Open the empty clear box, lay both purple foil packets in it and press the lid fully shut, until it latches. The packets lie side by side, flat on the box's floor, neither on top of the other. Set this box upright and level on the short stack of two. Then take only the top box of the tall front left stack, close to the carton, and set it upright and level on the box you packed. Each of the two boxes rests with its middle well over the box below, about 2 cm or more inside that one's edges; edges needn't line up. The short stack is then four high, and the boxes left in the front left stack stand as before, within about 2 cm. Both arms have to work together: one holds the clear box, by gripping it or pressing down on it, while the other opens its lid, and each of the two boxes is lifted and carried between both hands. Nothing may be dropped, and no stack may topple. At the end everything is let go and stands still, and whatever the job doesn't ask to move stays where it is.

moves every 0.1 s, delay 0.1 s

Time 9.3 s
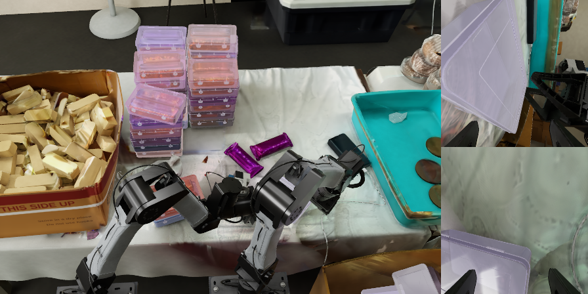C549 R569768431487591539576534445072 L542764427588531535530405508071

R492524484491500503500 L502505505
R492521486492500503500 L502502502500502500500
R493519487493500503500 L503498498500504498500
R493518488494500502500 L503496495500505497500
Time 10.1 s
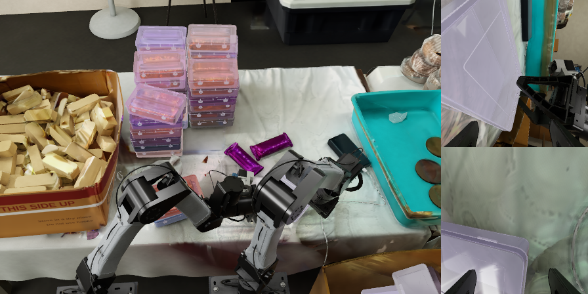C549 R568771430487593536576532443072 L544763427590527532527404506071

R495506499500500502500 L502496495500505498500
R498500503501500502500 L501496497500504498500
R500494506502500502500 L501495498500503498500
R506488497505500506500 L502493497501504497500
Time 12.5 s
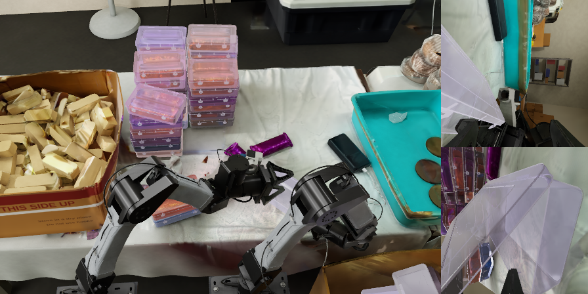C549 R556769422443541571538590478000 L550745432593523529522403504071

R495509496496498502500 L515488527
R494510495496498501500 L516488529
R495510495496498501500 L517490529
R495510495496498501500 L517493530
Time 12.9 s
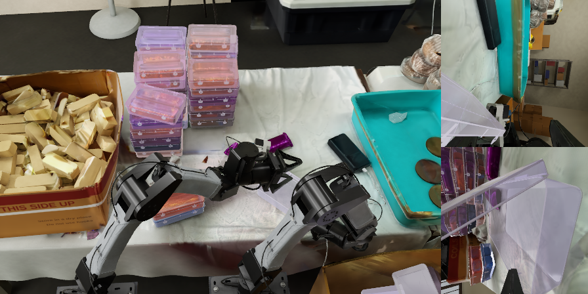C549 R556769422443541572536590478000 L556741440593523529522403505071

R495509496497498501500 L517500530
R495509495497497500500 L517504530501503501500
R502495494497498497500 L499503516505504502500
R510482493498498494500 L481499502508504503500
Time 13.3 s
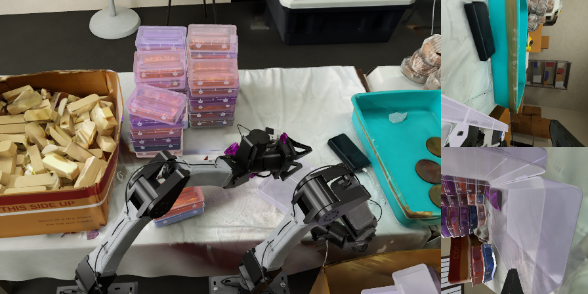C549 R556769422443539572535591478000 L563740449593522529522403504071

R518471492500498490500 L470494492511505503500
R522470497504499487500 L472489491509505502500
R528465494504498486540 L471479491513506501500
R529463488501495488540 L467477490517507502500
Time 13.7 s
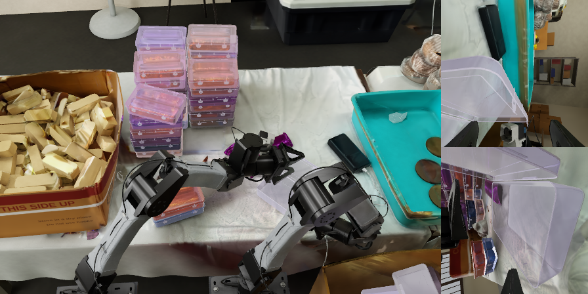C549 R558764420441545567537589474008 L558744447593525528526404498071

R532462484501493486540 L464483488518507504500
R522461493502488480524 L464488489521508505500
R508459502502484477514 L464490489524509506500
R499455509502483476500 L465492490526510507500
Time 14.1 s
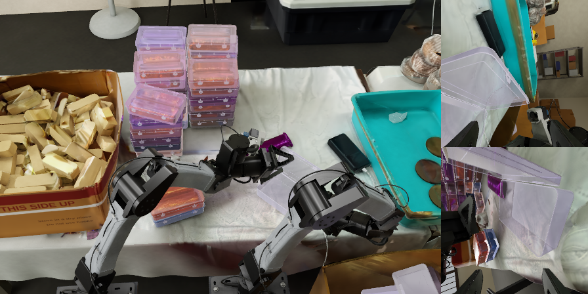C549 R564753416438554558549583475062 L547743444593525527531407480071

R495452513501483476500 L466491491527511507500
R492457515501485477500 L467490491528511507500
R490461516500486479500 L467490490529511507500
R484470521499486481500 L467490489529512507500
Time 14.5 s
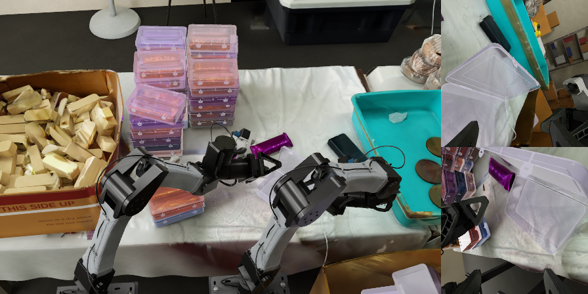C549 R561743420441567545569571485062 L540744442593527525536416460071

R482477526498486481500 L467491489529512507500
R478483529497487482500 L467491489529512507500
R477485531497488483500 L467492488529512507500
R477491530495489485500 L468493488528512507500
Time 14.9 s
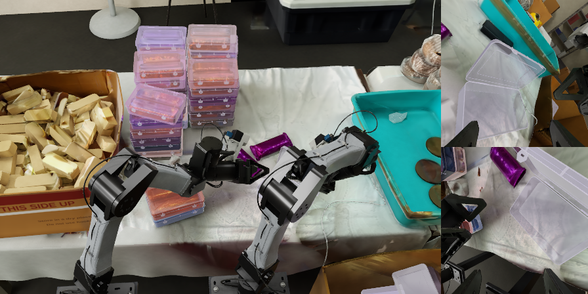C549 R551740430447580527583555500062 L530745440593529524537434435071

R479496531493489487500 L468495488527512507500
R488497523495494491500 L475494489521510505500
R487498523495494491500 L475496489521510505500
R482496525495491489500 L472497487522510506500
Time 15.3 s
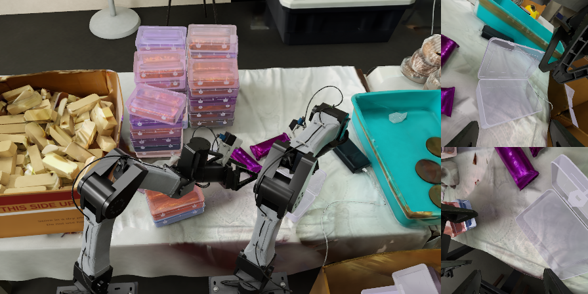C549 R544741437454588514589546508062 L523745438593530523536450421071

R477493532496488486500 L468498487524511507500
R475493534495487485500 L467497487526511507500
R479498533497488484500 L467497487527512507500
R482503533499487484500 L467499485527512508500
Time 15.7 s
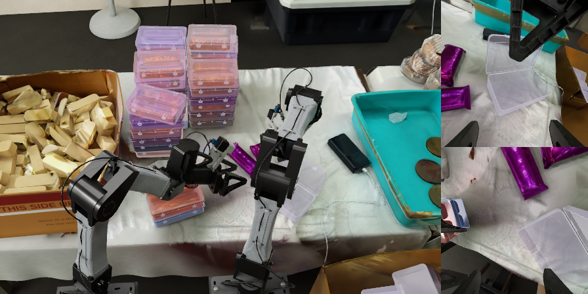C549 R536741447466594502592533521062 L515745436592532523532471410071

R486511526501488485500 L472499486523511507500
R490516519501489488500 L477498487519510505500
R493516513501491490500 L482498489515509504500
R497510506500494494500 L485499489510507503500
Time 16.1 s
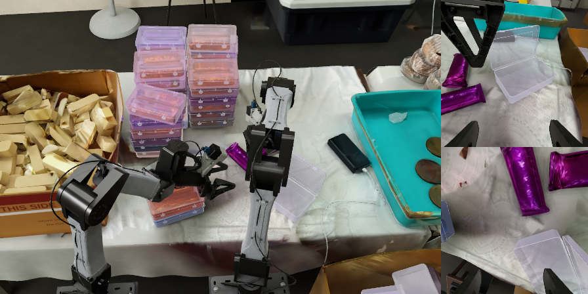C549 R529747455481598496592519536062 L509746435591534523527493404071

R497506507501495495500 L491498491507505501500
R497504509502495496500 L495498492504504500500
R496504511503494496500 L497499494502504500500
R495502510503495497500 L498499494501503500500
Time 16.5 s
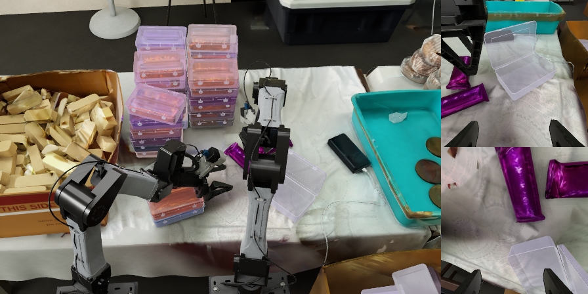C549 R528750458489599496590511542062 L508746434591534522524500403071

R496499510504495497500 L498499495501503499500
R497498510504496498500 L499499496500503499500
R497499510504496498500 L499500497
R497499510503496498500 L500501497500503500500
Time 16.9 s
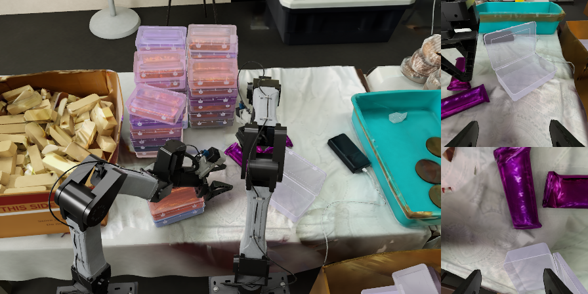C549 R527751461493600498589507545062 L508746434591534523524501403071

R497498508502496499500 L500501498
R498497506502497500500 L500499498
R499494506503498501500 L499498498
R499492506504499501500 L499498497
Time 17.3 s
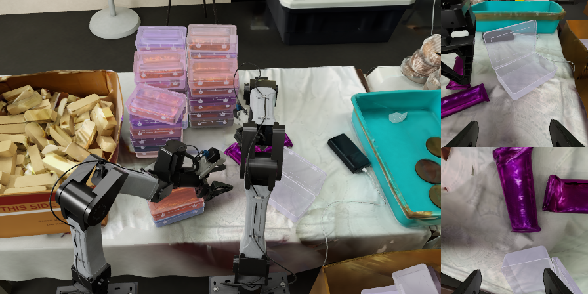C549 R527753461496600498588505547062 L508746434591535522524500403071

R499492506503499502500 L499498497
R499492505503499502500 L499498497
R499492505503499502500 L499498498
R498495502 L499498498
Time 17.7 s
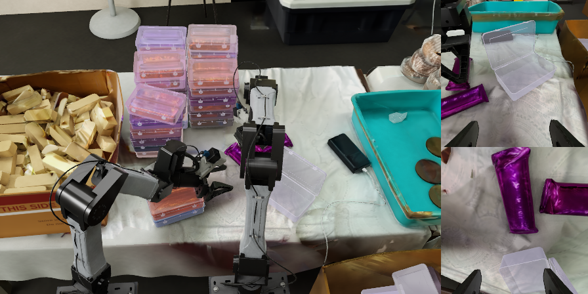C549 R527752463496600499588504548062 L508746434591534521522501403071

R498496501 L500498498
R499496501
R499497501
R500497500
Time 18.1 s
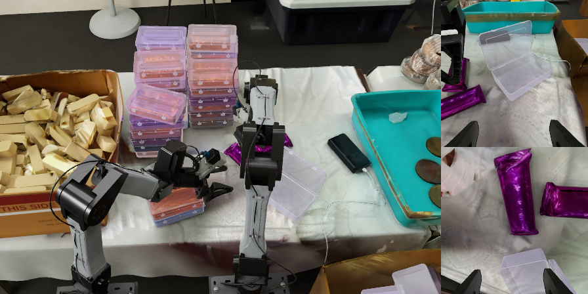C549 R526751463495600500587504549062 L508746433592534519520501402071

hold
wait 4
R497506507501496496500
R493513513503492492500
R491525519503489489500
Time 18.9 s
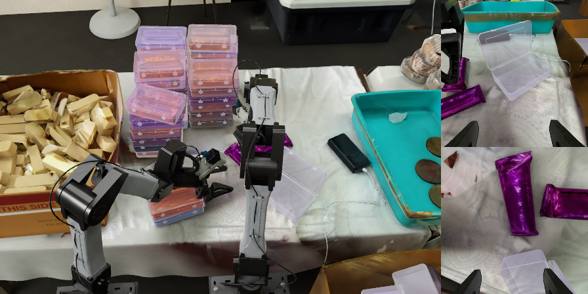C549 R526751464495600502586503550062 L508746433592534519520501402071

R489538519501488488500
R492549516498489488500
R497557508495492490500
R500559503494495492500
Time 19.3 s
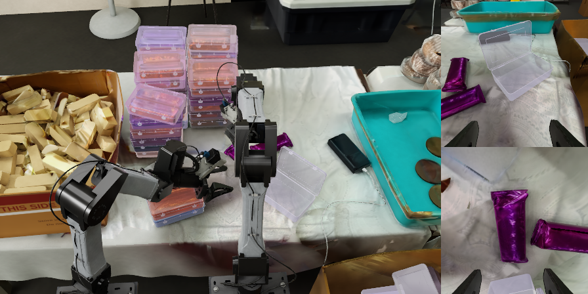C549 R520758474502599511580491560062 L508746433592534519520501402071

R502547498494498494500
R503540494493499496500
R503535494494499497500
R503532494495499497500
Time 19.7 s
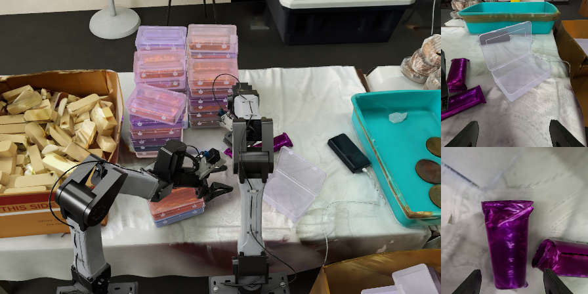C549 R520768476505599511578489562062 L508746433592534520520501402071

R503530491494500497500
R503524490494500497500
R503520491495500497500
R503519492495500497495
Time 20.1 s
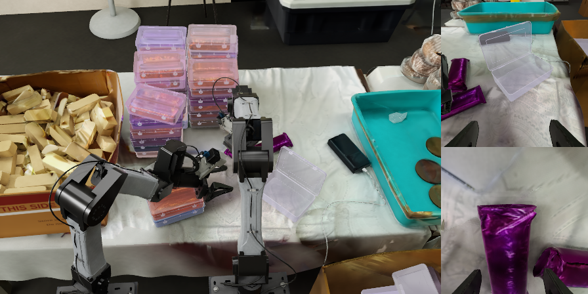C549 R520771476506599510577489563062 L508746433592534520520501402071

R503519491495500497495
R502518492495500498494
R502516493496500498494
R501510496497500499494
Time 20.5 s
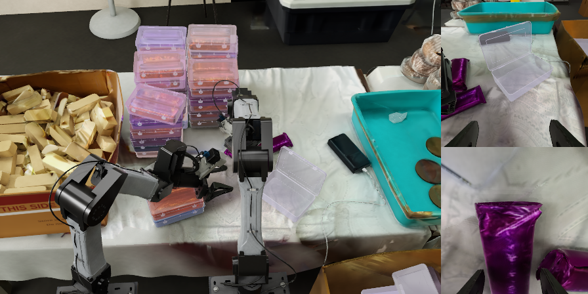C549 R521774475507599508577490563055 L508746433592534520520501402071

R500504498499500499494
R499500500500500500494
R499499500500500500494
R499499500500500500494
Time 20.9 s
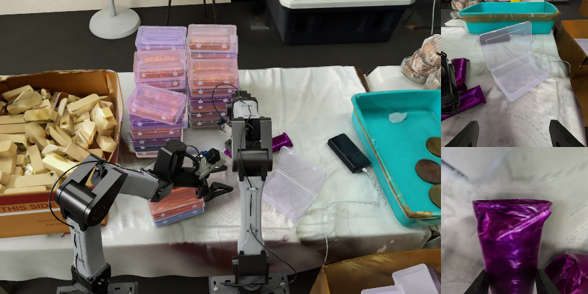C549 R521776474508600506577490563046 L508746433592534520520501402071

R500499500500500500494
R500499500500500500494
R500499500500500500495
R500499500500500500495
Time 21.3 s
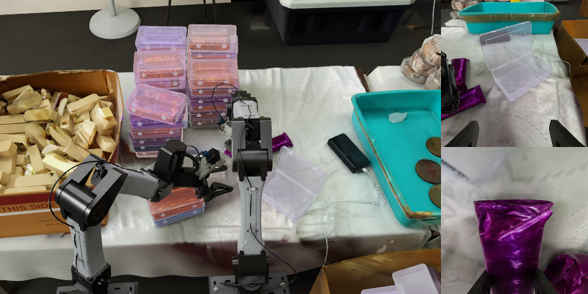C549 R521776474508600506577490563043 L508746433592534520520501402071

R500476502503500500507
R500454504506500500500
R506439489508500499500
R512426480512500498500
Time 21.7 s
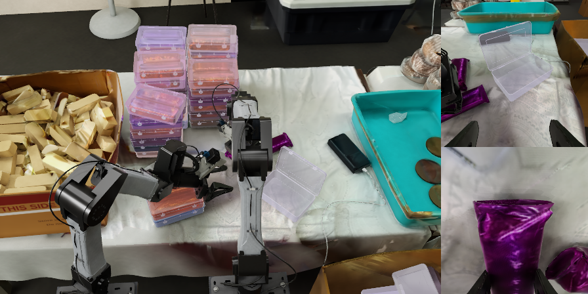C549 R521773471508600502577492563043 L508746433592534520520501402071

R519433471512498497500
R523453467510497497500
R526473468506497496500
R531484470505496496500
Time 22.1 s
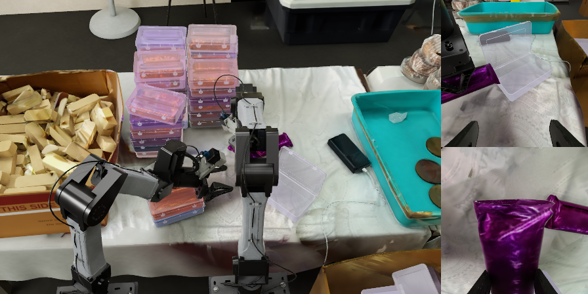C549 R526756460510599511575485564043 L508746433592534520521501402071

R533485473506495495500
R535485473507495495500
R536486473507495495500
R536487472506494495500
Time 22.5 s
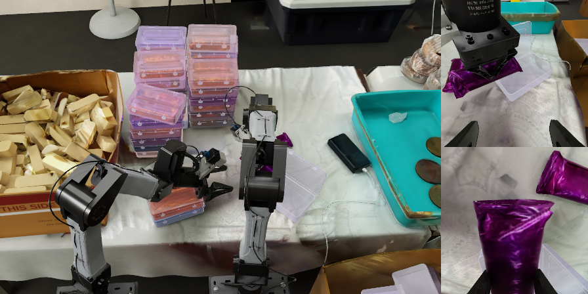C549 R534755452513598515573480566043 L508746433592534520521501402071

R529489478505495496500
R525489482505495496500
R522491485504495497500
R522491486504496498500
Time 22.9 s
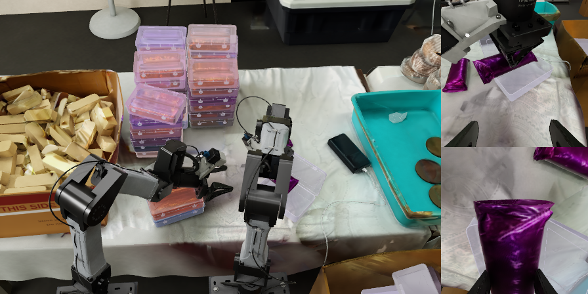C549 R543755444516597518570477568043 L508746433592534520521501402071

R515490492504497498500
R511493494503497499500
R508496494502498499500
R509497494
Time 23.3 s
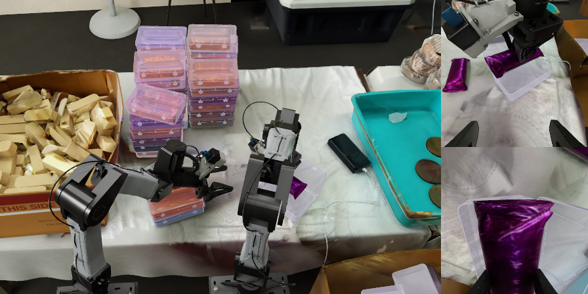C549 R548755440517597517568476570043 L508746433592534520521501402071

R508497495502499500500
R508496495
R508496495502499500500
R507496495
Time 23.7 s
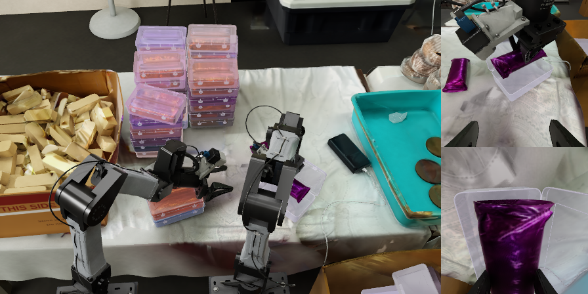C549 R550757438517597515567478571043 L508746433592534520521501402071

R506495497502499500500
R504495498
R503493500503499500500
R502493500503500501500
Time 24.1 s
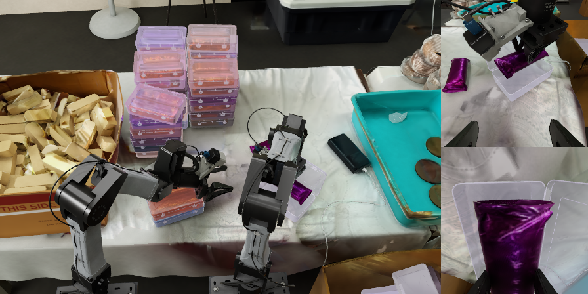C549 R551758437517598514566478572043 L508746433592534520521501402071

R502493500504500501500
R502493500504500501500
R501493501503500500500
R500495502
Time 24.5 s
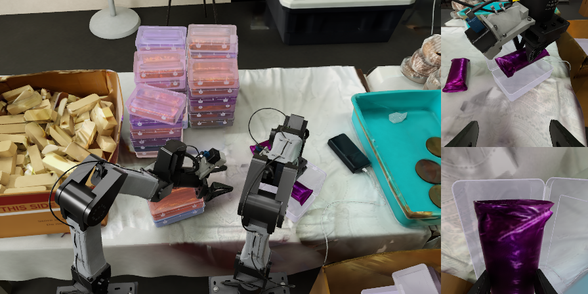C549 R552757436517597515566478572043 L508746433592534520521501402071

R500498502
R500498501
hold
hold
hold
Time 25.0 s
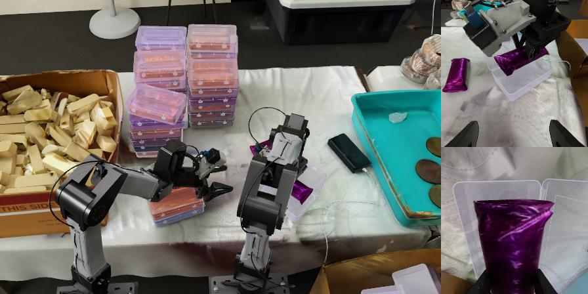C549 R552756437517597517566476571043 L508746433592534520521501402071

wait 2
R500515500499500501500
R500530499497500501500
R499537495494500502500
R499544493493500502500
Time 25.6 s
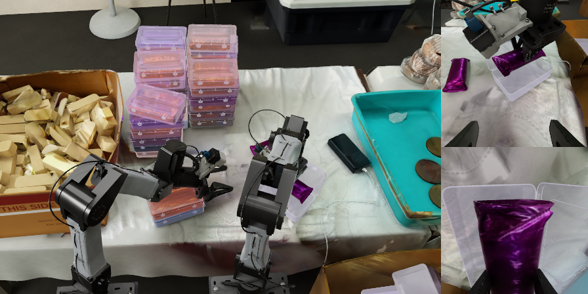C549 R552759438517597519566474571043 L508746433592534520521501402071

R500545494495500500500
R505533503497501499500
R510521510498501499500
R512514514
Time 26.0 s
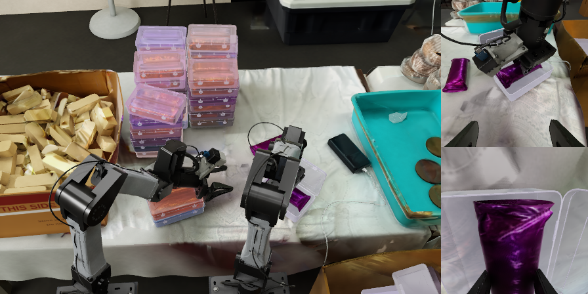C549 R553770439517597518566475571043 L508746433592534520521501402071

R514510515499500500500
R508505507500500500514
R502501498500500499508
R495500495500499500500
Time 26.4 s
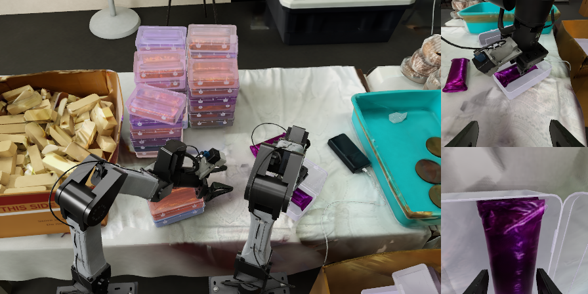C549 R555772442518597519566475570053 L508746433592534520521501402071

R491499494499498500500
R491479497500499499500
R493460500502501499500
R495443503503508499500
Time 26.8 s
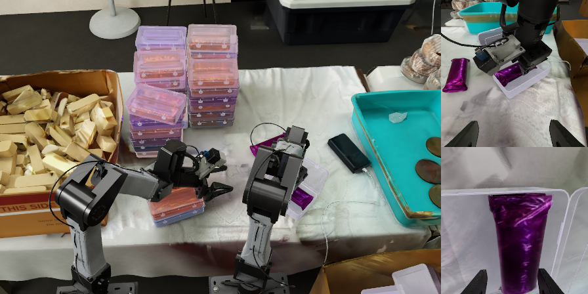C549 R554770439517597517566476571051 L508746433592534520521501402071

R498434508504515499500
R500446508501521501500
R503459508499525502500
R505468510497528503500
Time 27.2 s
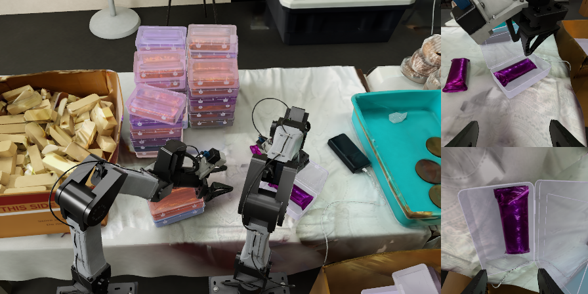C549 R552750439516598515575478563051 L508746433592534520521501402071

R504475511495529503500
R503482518497529504512
R502486524500529504512
R502492531502529504506
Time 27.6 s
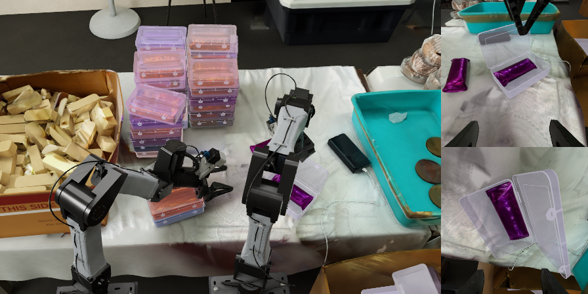C549 R554739443515599507591484538063 L508746433592534520521501402071

R501498534502529505500
R500502536502529505500
R499503536502529506500
R498503537502528506500
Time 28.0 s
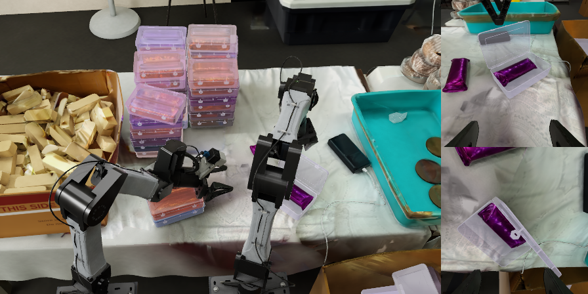C549 R555737452513599506598486515063 L508746433592534520521501402071

R498503537502528507500
R497504537502529507500
R497506537503529507500
R494510535502529506500
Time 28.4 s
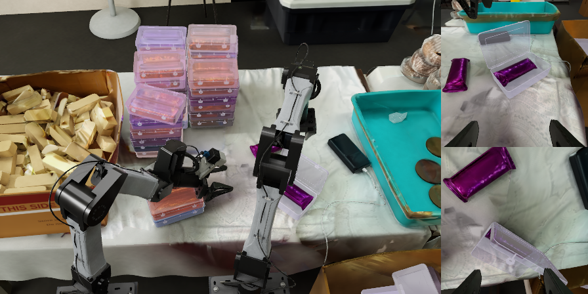C549 R557735463510599507599491488063 L508746433592534520521501402071

R492514532501529507500
R488522530500529507500
R486529528500529507500
R483533524499529508500
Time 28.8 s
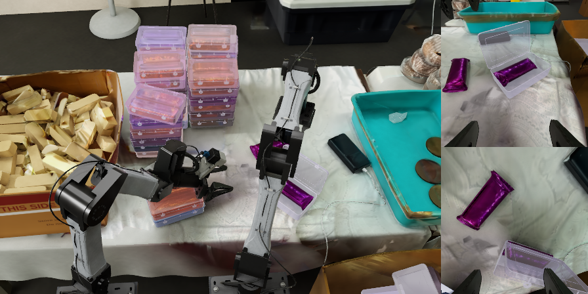C549 R556738473507599508592497461063 L508746433592534520521501402071

R482535522498529508500
R482534523499529508500
R482535524499529507500
R482535523498529507500
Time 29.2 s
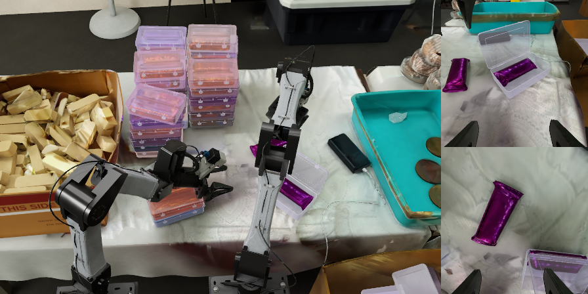C549 R551747480501600508576504436063 L508746433592534520521501402071

R482535522498528507500
R486528515498521506500
R487526509499519505500
R488525507500518504500
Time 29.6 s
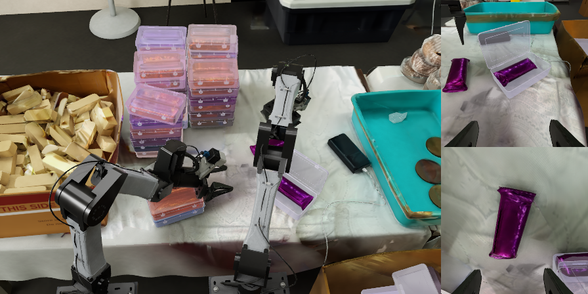C549 R548754486498599510560509420063 L508746433592534520521501402071

R488522499497514504500
R491512497498510502500
R496506500500508501500
R497506498500506500500
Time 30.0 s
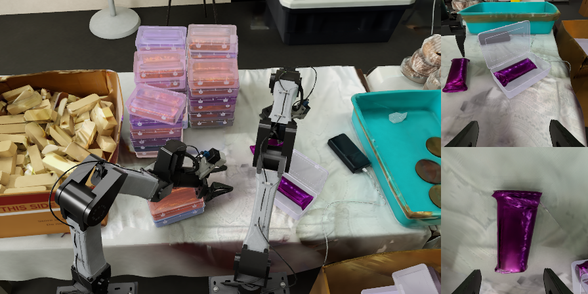C549 R546762486495600508550509414063 L508746433592534520521501402071

R498505498500505500500
R499504498500504500500
R500503498501504500500
R500503498501504500500
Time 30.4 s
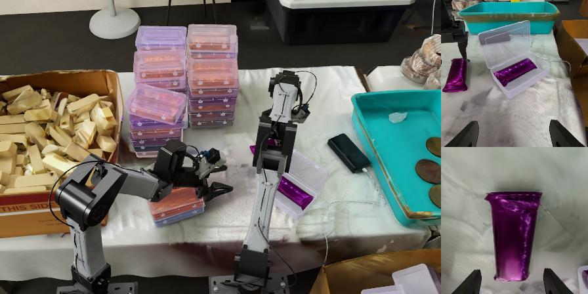C549 R546766486495600508547509412063 L508746433592534520521501402071

R499501498500504500500
R499498499500503499500
R499497499
R499497499
